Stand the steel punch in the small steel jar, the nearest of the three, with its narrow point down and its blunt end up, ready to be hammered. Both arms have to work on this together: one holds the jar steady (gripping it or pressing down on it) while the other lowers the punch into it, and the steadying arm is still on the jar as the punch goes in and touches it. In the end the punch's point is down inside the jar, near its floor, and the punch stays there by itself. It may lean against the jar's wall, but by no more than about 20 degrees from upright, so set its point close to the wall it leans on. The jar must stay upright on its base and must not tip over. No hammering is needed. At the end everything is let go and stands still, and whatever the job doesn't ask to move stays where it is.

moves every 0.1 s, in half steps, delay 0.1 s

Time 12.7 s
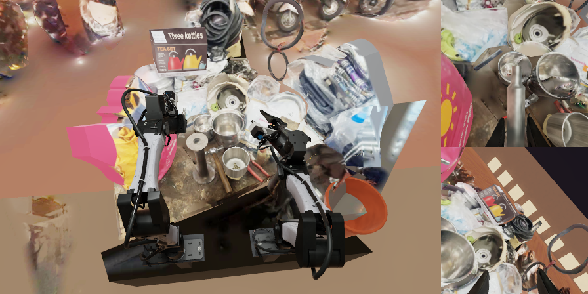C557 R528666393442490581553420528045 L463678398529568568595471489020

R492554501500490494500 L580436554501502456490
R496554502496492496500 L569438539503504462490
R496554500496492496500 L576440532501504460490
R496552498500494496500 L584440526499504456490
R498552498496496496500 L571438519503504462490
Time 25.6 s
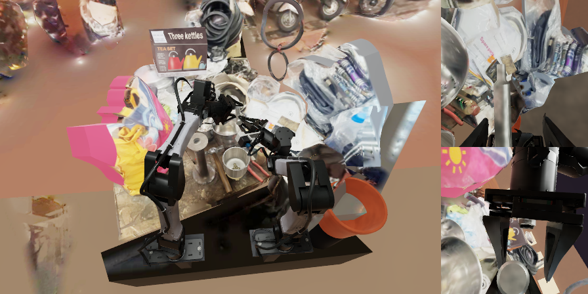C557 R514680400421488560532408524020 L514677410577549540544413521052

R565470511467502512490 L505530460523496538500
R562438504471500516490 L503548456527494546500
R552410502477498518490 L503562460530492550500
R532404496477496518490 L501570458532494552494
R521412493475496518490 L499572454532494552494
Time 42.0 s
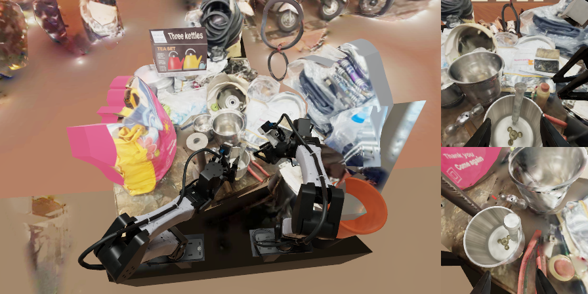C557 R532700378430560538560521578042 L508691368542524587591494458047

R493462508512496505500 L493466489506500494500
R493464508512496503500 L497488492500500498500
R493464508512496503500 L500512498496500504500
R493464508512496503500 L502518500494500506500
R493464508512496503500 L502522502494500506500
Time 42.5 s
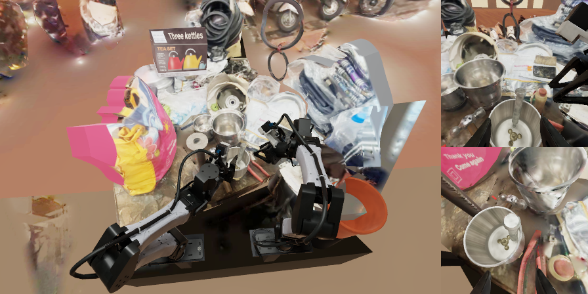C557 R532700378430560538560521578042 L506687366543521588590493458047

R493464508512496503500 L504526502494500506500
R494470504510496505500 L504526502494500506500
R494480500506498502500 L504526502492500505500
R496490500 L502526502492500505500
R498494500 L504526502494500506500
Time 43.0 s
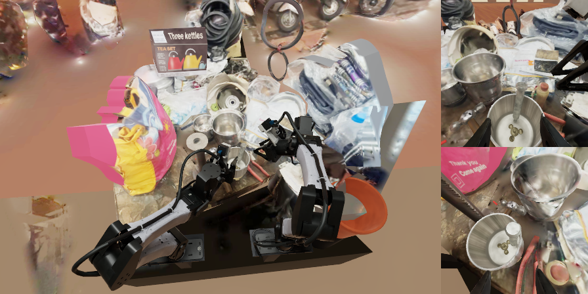C557 R531696379429558540558518579042 L506691366542526587591495458047

R498496500 L504518500
R498496500 L504514500
R498496500 L502508500
R500496500 L502508502
R500496500 L502508502
L502508500
R498496500 L502506500
R498496500 L502506500
L502506500
L500506500
L500506502
L500506502
L502506500
L502506500
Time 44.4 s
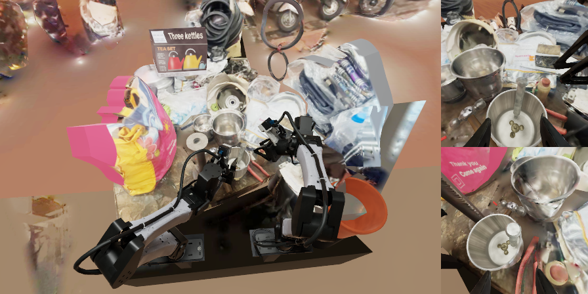C557 R531695379429557540558517579042 L506693366541528587591495458047

L502506500
L502506500
L502506500
L502506500
L502506500
L502504500
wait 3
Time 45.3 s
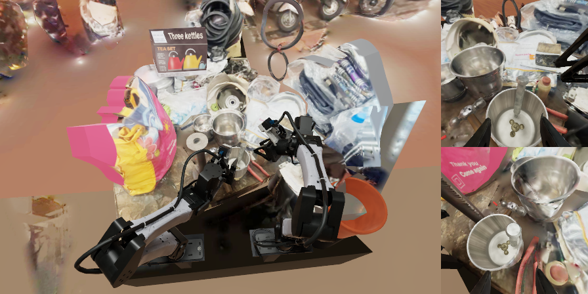C557 R531695379429557540558517579042 L507694366541529586591496458047

hold
hold
hold
hold
hold
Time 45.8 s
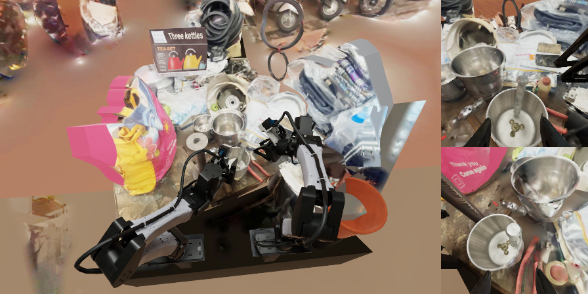C557 R531695379429557540558517579042 L507694366541529587591496458047

done
